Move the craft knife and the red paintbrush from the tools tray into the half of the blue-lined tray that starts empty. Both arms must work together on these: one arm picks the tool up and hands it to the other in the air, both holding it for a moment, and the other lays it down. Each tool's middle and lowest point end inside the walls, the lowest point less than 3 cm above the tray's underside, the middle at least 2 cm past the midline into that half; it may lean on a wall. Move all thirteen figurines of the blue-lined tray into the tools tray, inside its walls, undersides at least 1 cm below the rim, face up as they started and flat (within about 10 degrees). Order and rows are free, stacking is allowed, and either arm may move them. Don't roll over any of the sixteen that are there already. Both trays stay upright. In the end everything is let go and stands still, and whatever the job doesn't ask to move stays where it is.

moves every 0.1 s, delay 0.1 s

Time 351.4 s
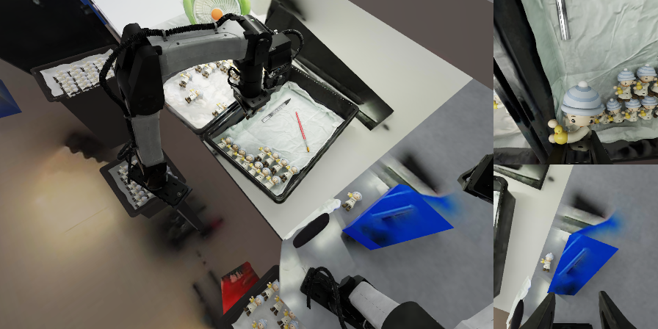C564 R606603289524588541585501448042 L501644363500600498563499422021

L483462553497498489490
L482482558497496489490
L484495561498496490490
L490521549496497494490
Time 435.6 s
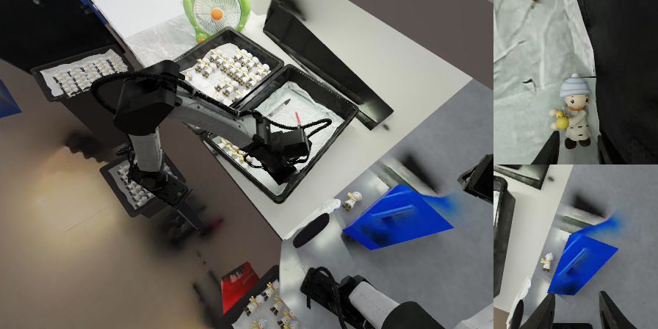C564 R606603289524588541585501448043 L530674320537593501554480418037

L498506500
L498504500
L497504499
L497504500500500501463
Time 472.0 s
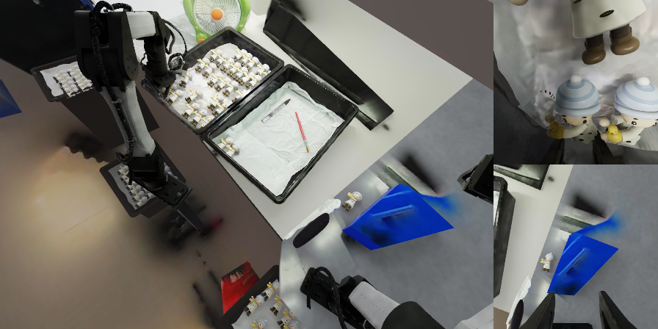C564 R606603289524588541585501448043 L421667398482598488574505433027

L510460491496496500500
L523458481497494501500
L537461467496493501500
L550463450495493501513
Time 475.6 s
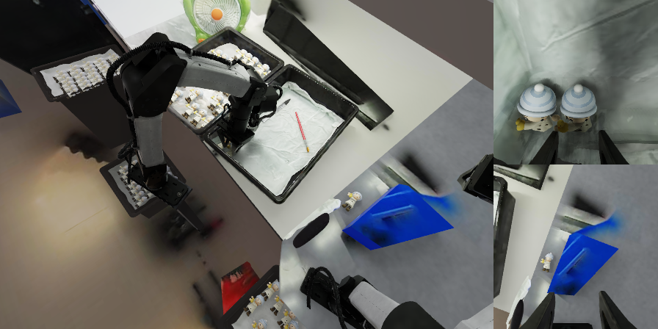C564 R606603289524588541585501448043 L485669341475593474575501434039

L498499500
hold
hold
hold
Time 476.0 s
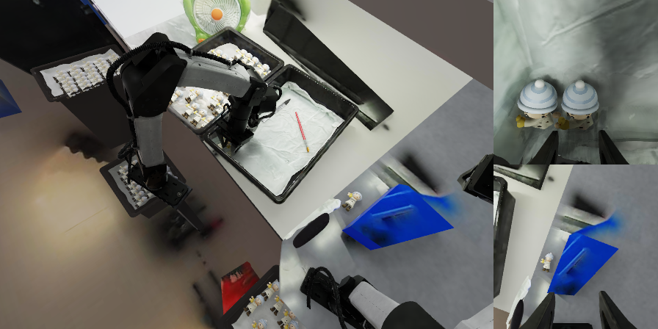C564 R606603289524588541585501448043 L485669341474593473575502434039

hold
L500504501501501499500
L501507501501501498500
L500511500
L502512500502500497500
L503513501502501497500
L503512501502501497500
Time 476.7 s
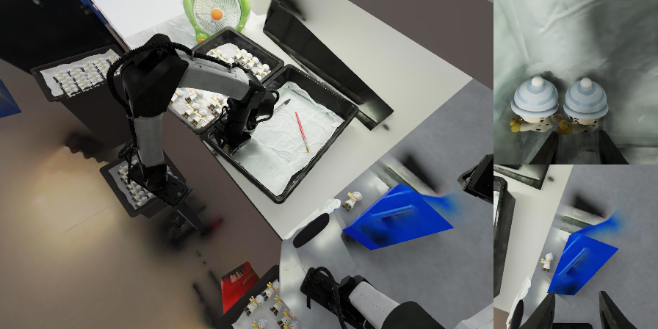C564 R606603289524588541585501448043 L482671339471592472574503433039

L504509502502500497500
L505507503502500496500
L507506504502500496500
L507505504502500496500
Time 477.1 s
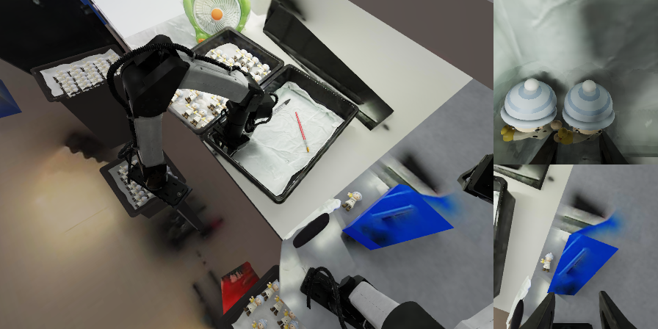C564 R606603289524588541585501448043 L481672339471591472574503433039

L508504504502500496500
L507504504502500496500
L506504504502500497500
L504503502
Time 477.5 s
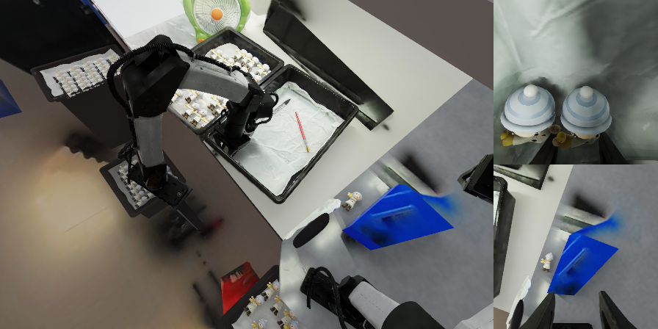C564 R606603289524588541585501448043 L482673339473592473574502433039

L503501502
hold
hold
hold
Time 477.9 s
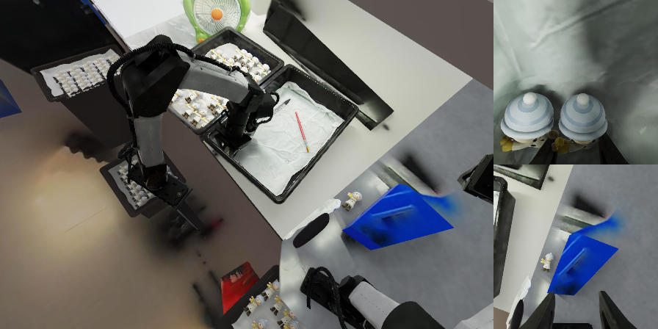C564 R606603289524588541585501448043 L483673340474593473574502433039

hold
L500500500500500500460
L500500500500500500460
L500500500500500500480
L500500500500500500480
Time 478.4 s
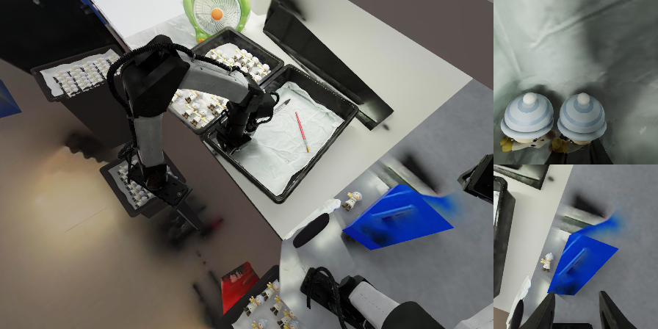C564 R606603289524588541585501448043 L483673340474593473574502433021

L500500500500500500480
L496490498499500502490
L492479497498500505490
L493465498498501504490
L495453500498501503490
L494441502500502499490
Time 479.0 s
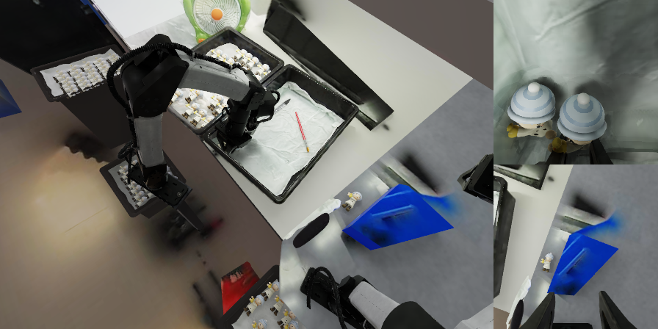C564 R606603289524588541585501448043 L484669340472592472574502433021

L492432504501503495490
L485423511505505490490
L479420518508508486490
L463434533512509487490
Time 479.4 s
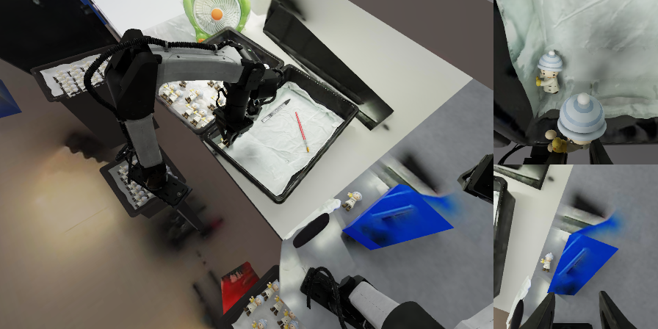C564 R606603289524588541585501448043 L484649343483596478573497432021

L451450545516510490490
L440476553512508499490
L437494556509508507490
L444519548500506512490
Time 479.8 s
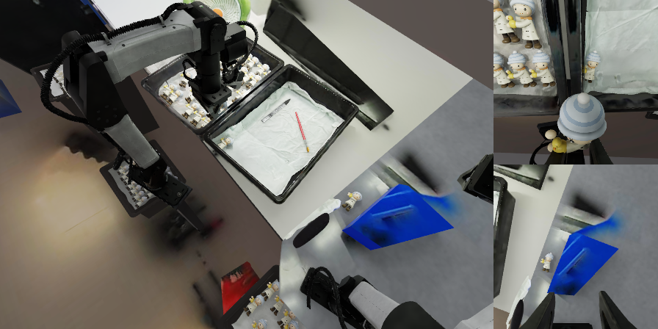C564 R606603289524588541585501448043 L472638357492599490573499432021

L452536539493505514490
L467546527489504512490
L479546520490503508490
L489536512494503504490
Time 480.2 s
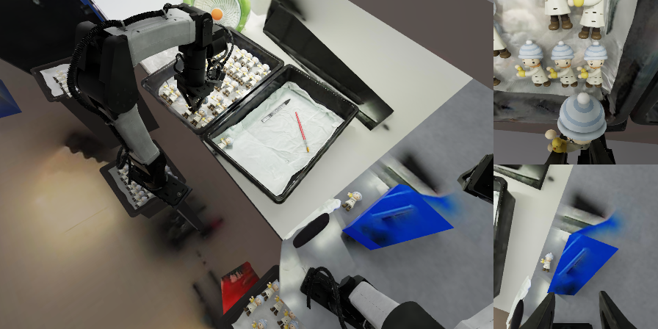C564 R606603289524588541585501448043 L457649367479596480575502434021

L493528507496502503490
L495520503497502502490
L494514500497502502490
L494508501498502502490
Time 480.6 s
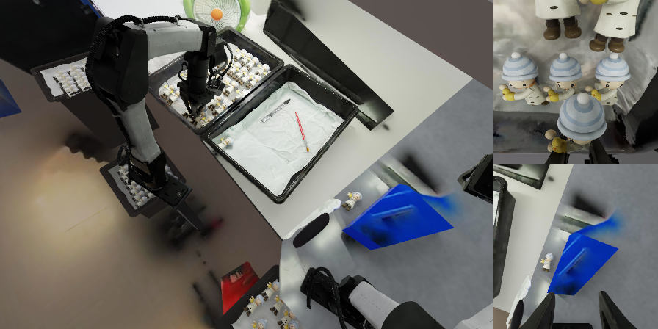C564 R606603289524588541585501448043 L455658368476593473575500433021

L495504502
L495502502
L495501502
L495501502
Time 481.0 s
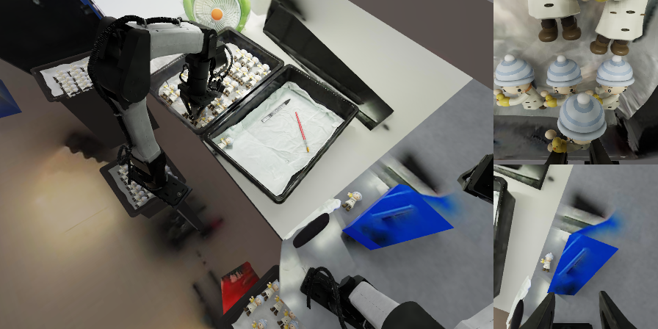C564 R606603289524588541585501448043 L455659368475593472575500433021

L495501502
L496501502
L497501501
L498501500
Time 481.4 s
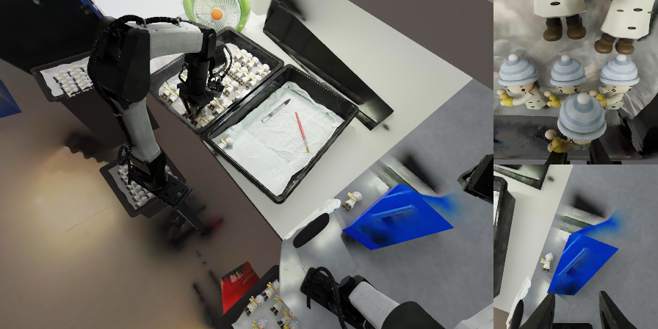C564 R606603289524588541585501448043 L454659368474593473574501433021

hold
hold
hold
hold
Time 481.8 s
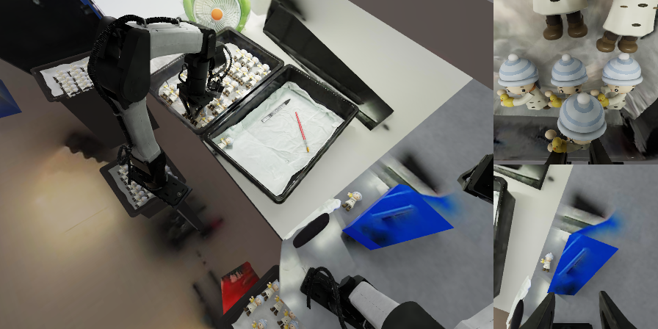C564 R606603289524588541585501448043 L454660368474593473573501432021

L500500500500500500514
L500500500500500500506
hold
hold
hold
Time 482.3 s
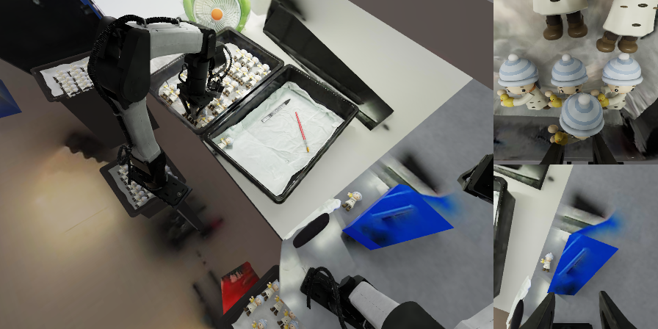C564 R606603289524588541585501448043 L454660368474593473573501432027

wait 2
L500491498
L500483497499499501500
L504470500502499500500
L509457503505498500500
L521448497512501498500
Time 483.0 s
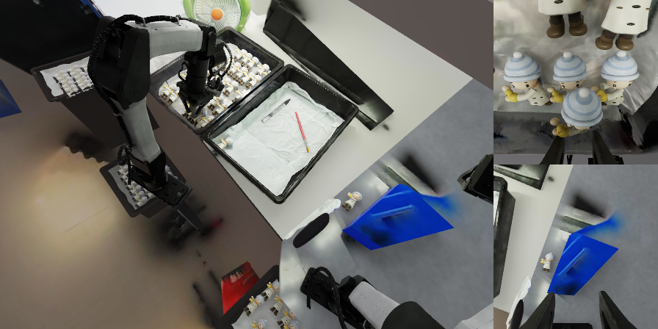C564 R606603289524588541585501448043 L454657369474593473573501432027

L530444487518504497500
L542450472519509496517
L547457467519511496517
L551473465515512497509
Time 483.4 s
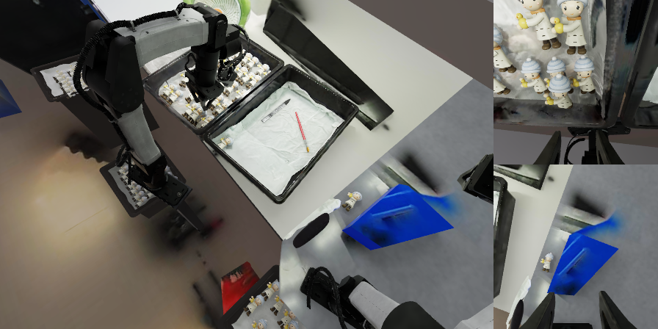C564 R606603289524588541585501448043 L466644366476597492565510425038

L552485465512513499500
L550503469509512501500
L550518474506511503500
L539538484503507504500
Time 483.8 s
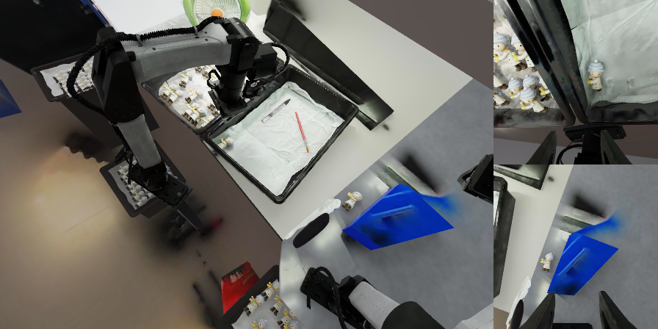C564 R606603289524588541585501448043 L483643354474597505548518414043

L534548493503505501500
L521546499503502499500
L511542499503501500500
L504532501503500499500
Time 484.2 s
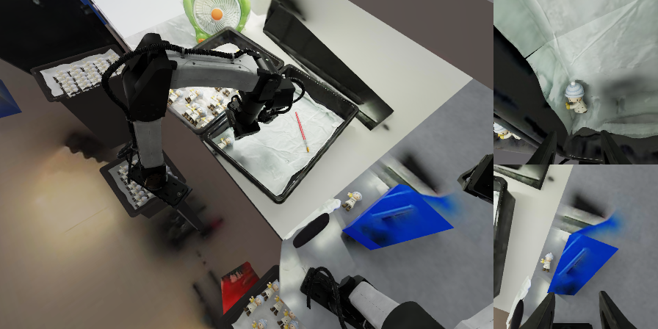C564 R606603289524588541585501448043 L490658350467594506539520410043

L501524501502499499500
L499516500502499499500
L498511500501499500500
L500506500
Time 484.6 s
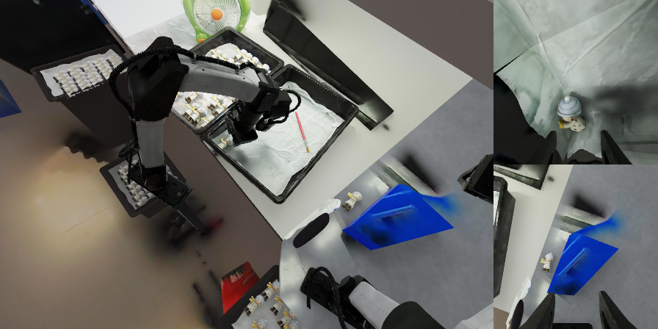C564 R606603289524588541585501448043 L488666349465593506538520410043

L502503500
L503501500
L502501500
hold
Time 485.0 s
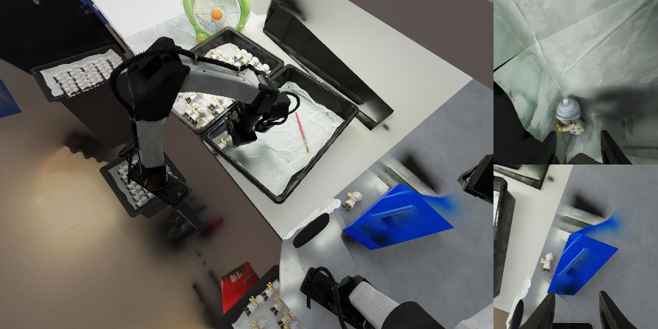C564 R606603289524588541585501448043 L488667349465594506538520410043

hold
hold
hold
hold
hold
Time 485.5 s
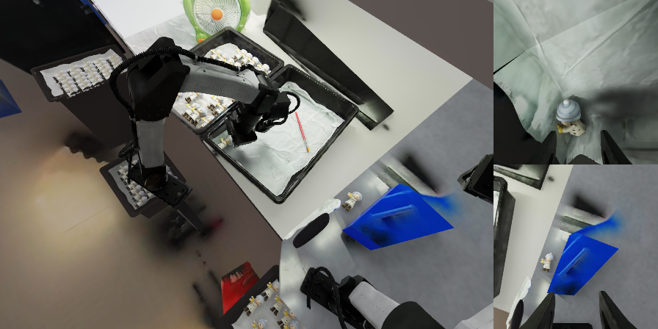C564 R606603289524588541585501448043 L488667350465594507538521410043

hold
hold
L501500499497495502500
L502500498494490504500
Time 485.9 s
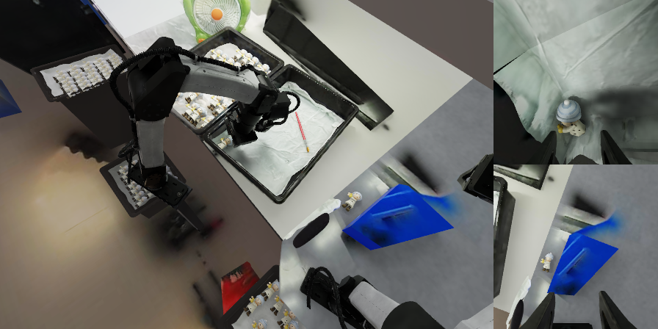C564 R606603289524588541585501448043 L488667350465594507539521410043

L512501503492485503500
L520500508490482501500
L517506508492485499500
L510514504494490498500
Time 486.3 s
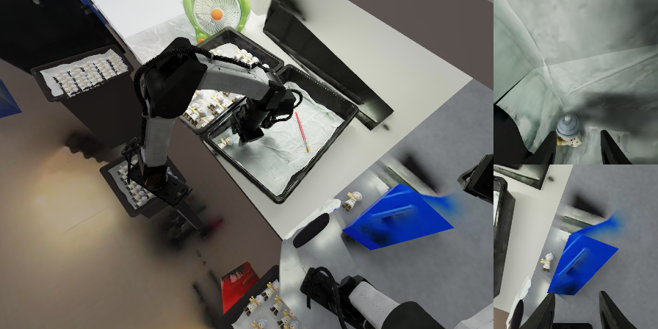C564 R606603289524588541585501448043 L494670354464593499551519416043

L497512495495495501500
L493510491495498501500
L493506491496498501500
L497503493496498500500
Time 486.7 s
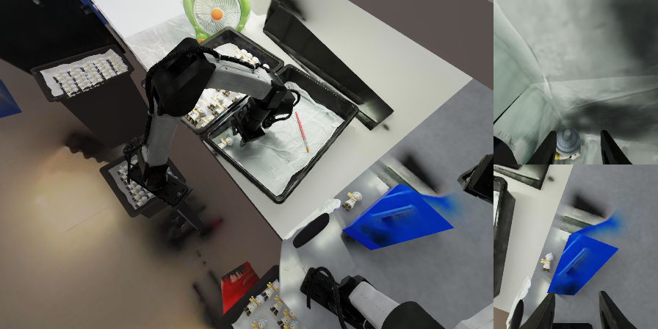C564 R606603289524588541585501448043 L492674354461592496553518417043

L502500496497498498500
L503499496497499498500
L502499496497499498500
L502499496497499498500
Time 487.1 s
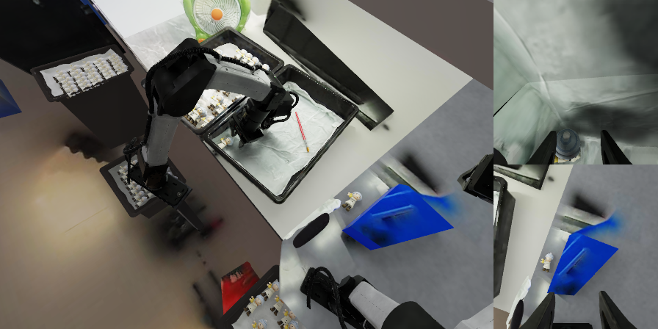C564 R606603289524588541585501448043 L491674353461592495553518417043

L502499496497499498500
L501499497
hold
hold
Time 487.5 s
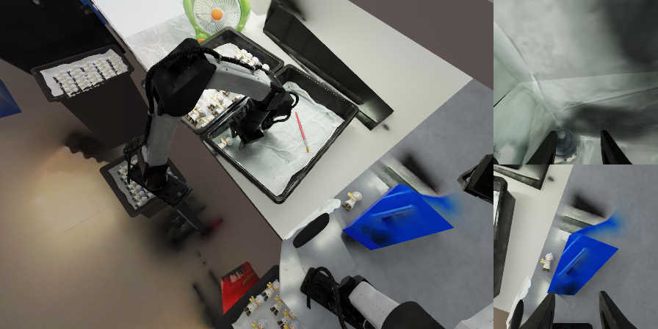C564 R606603289524588541585501448043 L492675352462592493554516417043

hold
hold
hold
L500498501
L500498501
L500498501
L501498501
hold
L501498501
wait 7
L498499499
L497500497500499500500
L497500493
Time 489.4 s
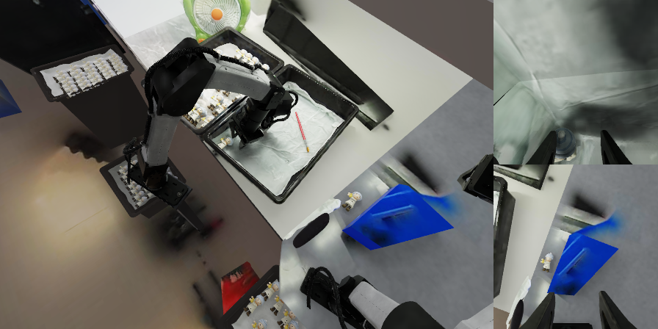C564 R606603289524588541585501448043 L492674352463592492554515417043

L498501489
L500503486
L502503485
L501503486
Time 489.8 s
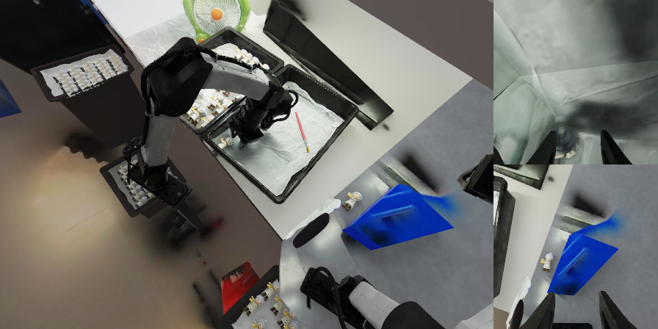C564 R606603289524588541585501448043 L492673351464593493554515417043

L499503489
L498503492499498502500
L497503492499498502500
L498499494498498503500
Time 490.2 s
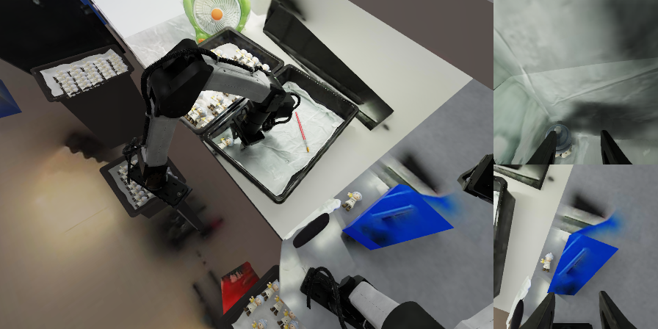C564 R606603289524588541585501448043 L493674350464593494554515417043

L499495497498498505500
L502489500499498504500
L505484504501498502500
L505486508508500497500
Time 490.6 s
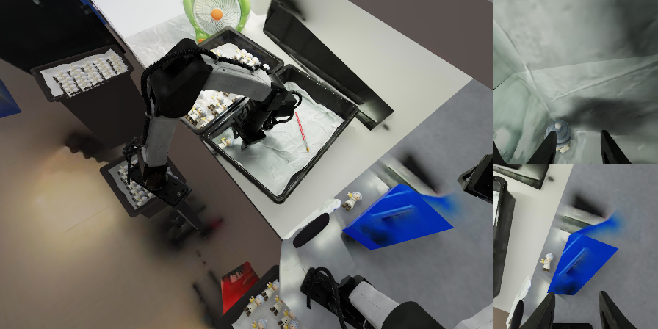C564 R606603289524588541585501448043 L494671350465593494555515418043

L504487511514501493500
L500489510520503489500
L499491511525504486500
L496495509524505487500
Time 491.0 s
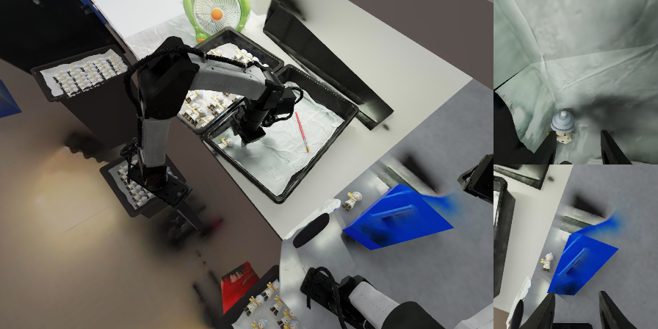C564 R606603289524588541585501448043 L493667350471596503555519419043

L495498509522505488500
L495500507517504492500
L495500504512504495500
L501500506509502496500
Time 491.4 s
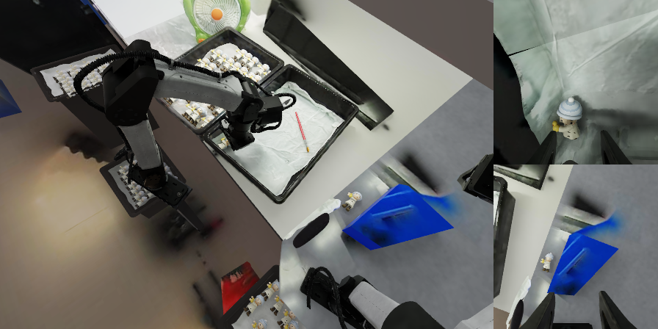C564 R606603289524588541585501448043 L487666348479596520551528419043

L504500508507501497500
L506500509506500498500
L506500509505500498500
L506500508505500498500
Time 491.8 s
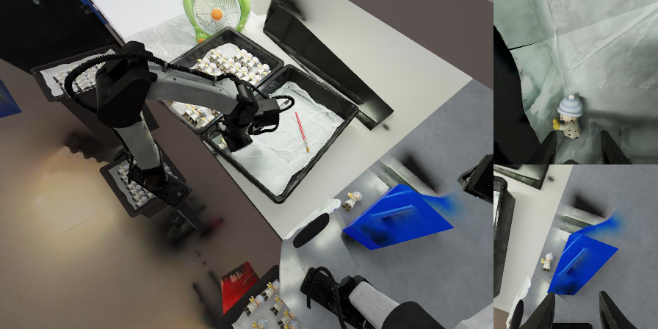C564 R606603289524588541585501448043 L487666348480596521551528419043

L506500508505500498500
L505500507504500499500
L503500505503500499500
L502500503
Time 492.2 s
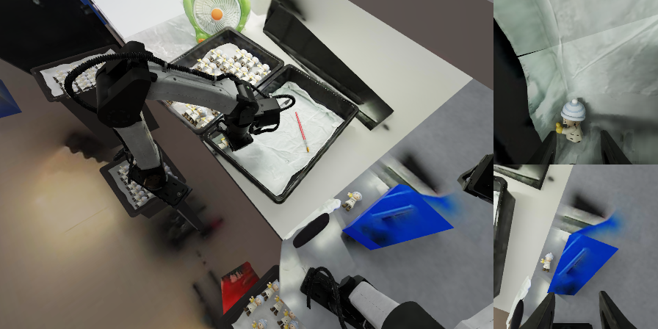C564 R606603289524588541585501448043 L488666349482595525551531420043

hold
hold
hold
hold
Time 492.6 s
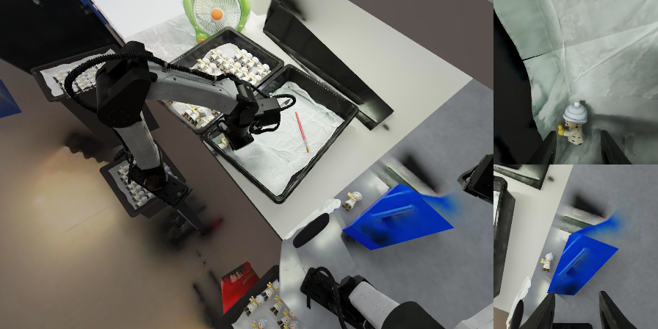C564 R606603289524588541585501448043 L488666350482595526551531420043

L499501501
L499501502
L499501502
L499501501
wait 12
L501505502
L502508503500500499500
L502511503
L501512503
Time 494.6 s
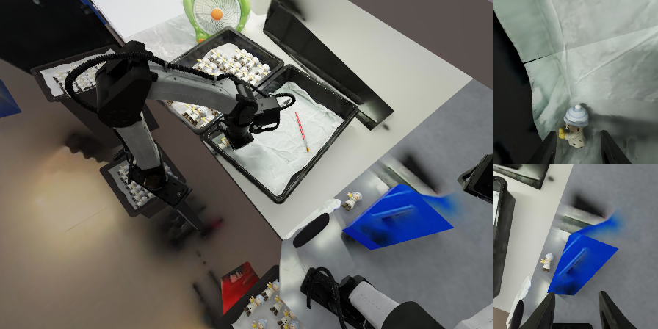C564 R606603289524588541585501448043 L488667351483595526552531420043

L501512503
L500512503
L500512503
L500512503
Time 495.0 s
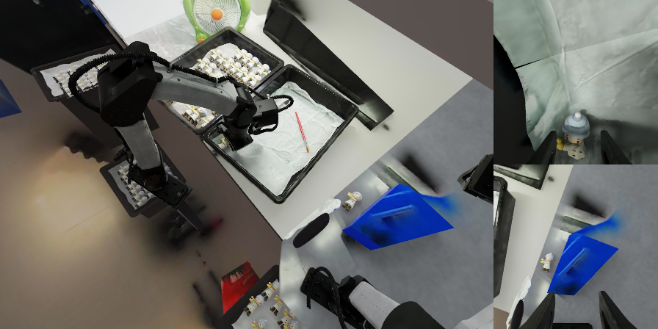C564 R606603289524588541585501448043 L487670351483595526552531420043

L499512502
L497512501500500501500
L498508501
L500505501
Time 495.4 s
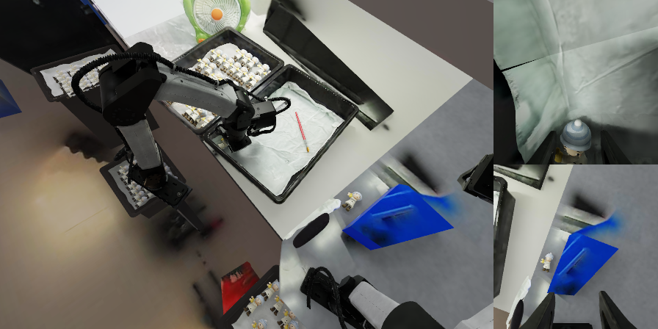C564 R606603289524588541585501448043 L486673352483595526552531420043

L501503501
L500502501
L500502500
hold
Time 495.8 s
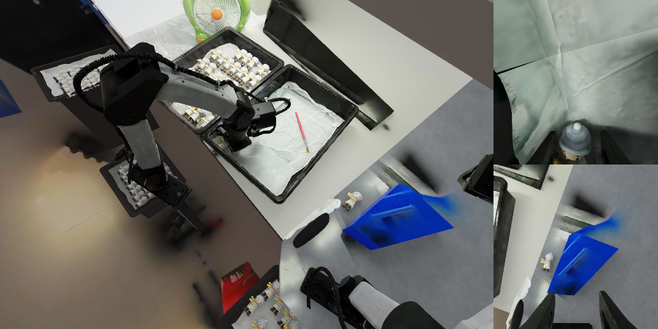C564 R606603289524588541585501448043 L487674352483595526552531420043

hold
hold
hold
hold
L500500500500500500460
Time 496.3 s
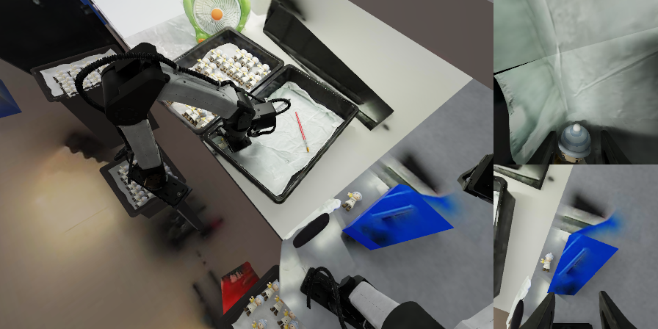C564 R606603289524588541585501448043 L486674352482595526551531420043

L500500500500500500460
L500500500500500500473
L500501499499500500473
L500501499499500500473
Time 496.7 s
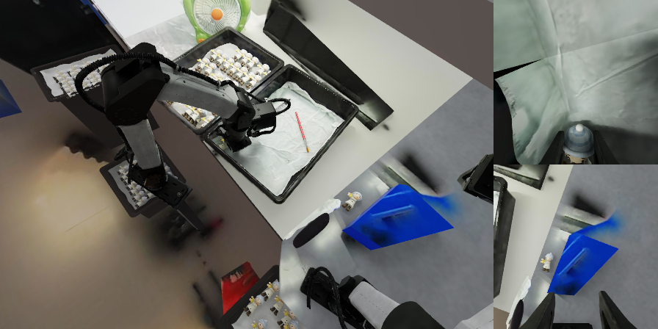C564 R606603289524588541585501448043 L486674352482595526551532420028

L496493496498500503490
L492485493497499506490
L493468491497499508490
L494454489496499510490
L492436489496500510490
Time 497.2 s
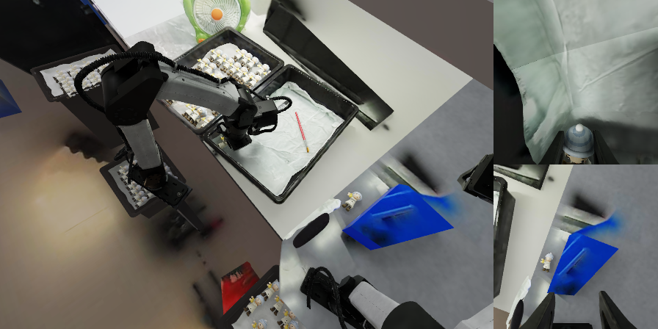C564 R606603289524588541585501448043 L487668352479594525550532420028

L489425489496500509490
L486419494495501506490
L485416498495502503490
L481427514493502498490
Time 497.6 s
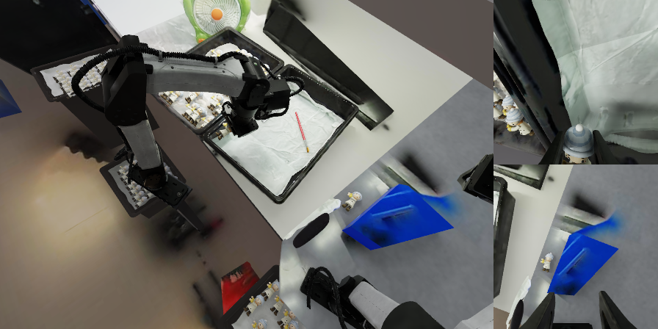C564 R606603289524588541585501448043 L490650353478594525548533419028

L476439529491501495490
L467461544489498495490
L465476550489498494490
L464486550489498494490
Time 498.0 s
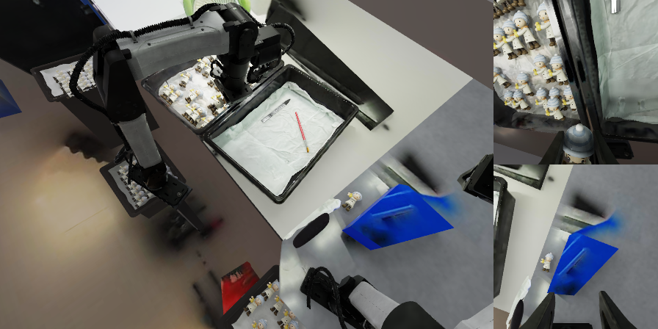C564 R606603289524588541585501448043 L484634368482596520555527421028

L465492550489498493490
L469495553490498492490
L471496554491497491490
L473501556493497491490
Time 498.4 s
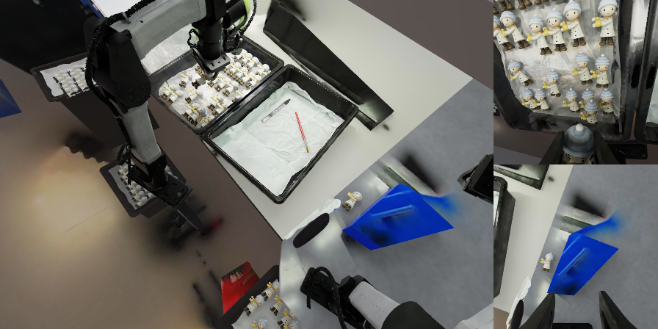C564 R606603289524588541585501448043 L469633389485598512565519426028

L473506555495496490490
L478525547492497492490
L484541543491497494490
L495553535492498495490
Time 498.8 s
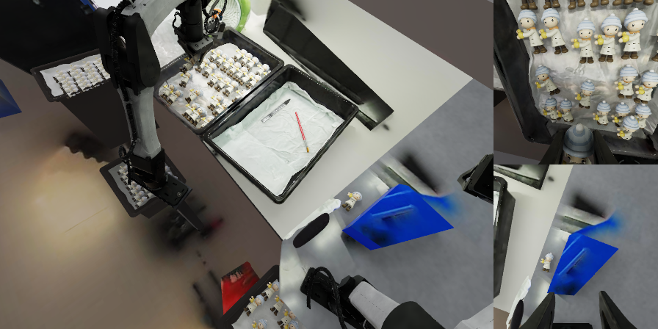C564 R606603289524588541585501448043 L456639407488599504573512432028

L502557530495499494490
L506547520499499494490
L506541511499499494490
L506533504499500495490
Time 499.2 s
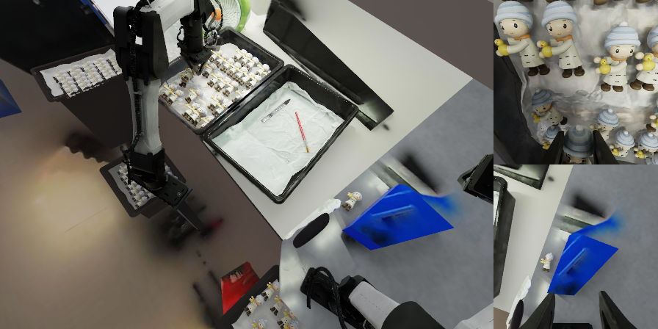C564 R606603289524588541585501448043 L453658415487599496575507434028

L506528501499500495490
L506521498498500495490
L506515496497500496490
L506509497497500496490
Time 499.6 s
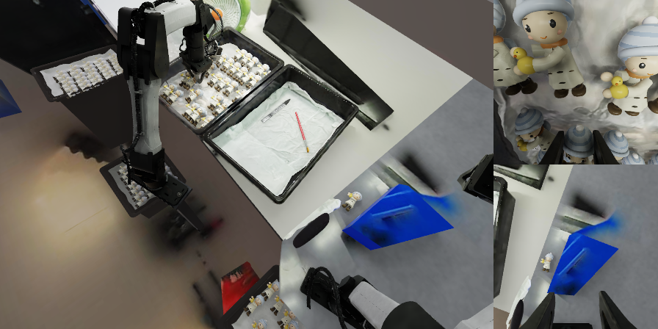C564 R606603289524588541585501448043 L452666414487599494575506434028

L506506497497500496490
L506504497498500496490
L506503497498500496490
L506503497498500496490
